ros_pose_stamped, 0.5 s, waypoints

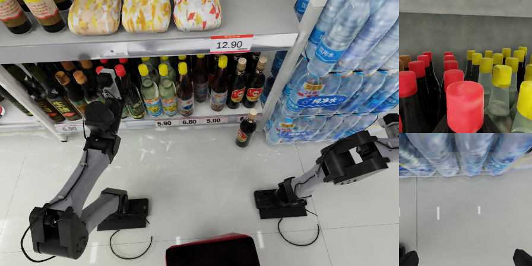R 103 -591 88, 46 1 -89, -1 -100 -2, 92. L 359 238 228, 97 -20 16, -20 -98 0, 30. Camera -168 22 787, 47 -3 -88, -7 -100 0
right_pose: {position: {x: 0.1025, y: -0.5907, z: 0.0880}, orientation: {x: -0.971, y: 0.009, z: -0.238, w: 0.007}}
right_gripper: {position: 0.0920}
left_pose: {position: {x: 0.3586, y: 0.2380, z: 0.2278}, orientation: {x: 0.645, y: -0.064, z: 0.758, w: 0.076}}
left_gripper: {position: 0.0300}

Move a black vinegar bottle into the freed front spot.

right_pose: {position: {x: 0.1026, y: -0.5906, z: 0.0882}, orientation: {x: -0.971, y: 0.010, z: -0.239, w: 0.007}}
left_pose: {position: {x: 0.3625, y: 0.2378, z: 0.2138}, orientation: {x: 0.636, y: -0.068, z: 0.765, w: 0.074}}
left_gripper: {position: 0.0000}
